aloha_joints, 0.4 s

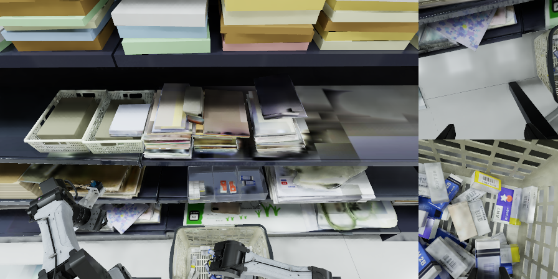R joints 75 179 54 39 29 62, 135 -126 -334, 49 -6 -87, 16 -97 16, 19. L joints 40 73 58 -68 10 49, 192 430 125, 21 -5 -98, -18 -98 1, 63. Camera -83 35 882, 65 0 -76, 0 -100 0
[0.693, 1.266, 1.013, -1.190, 0.177, 0.859, 0.66, 1.307, 3.116, 0.943, 0.682, 0.509, 1.076, 0.20]

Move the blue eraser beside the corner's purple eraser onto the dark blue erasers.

[0.693, 1.266, 1.013, -1.190, 0.177, 0.859, 0.65, 1.330, 3.055, 1.030, 0.536, 0.201, 1.119, 0.08]
